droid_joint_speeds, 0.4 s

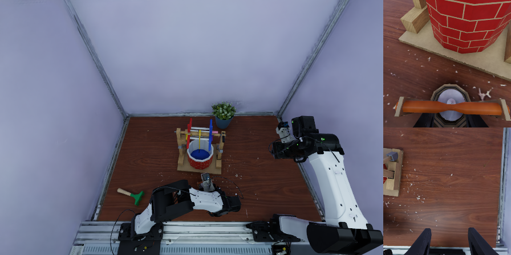R joints -3 74 86 -79 -2 -4, 266 -313 268, 40 0 -92, 2 -100 0, 49. L joints -78 122 72 -49 -53 -99, 203 6 34, 76 26 -59, 30 -95 -2, 40. Camera -104 50 895, 64 3 -77, 1 -100 -3

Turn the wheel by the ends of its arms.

[0.00, 0.00, 0.00, 0.00, 0.00, 0.00, 0.46, -0.19, -0.02, 0.01, -0.19, -0.11, 0.16, 0.58]
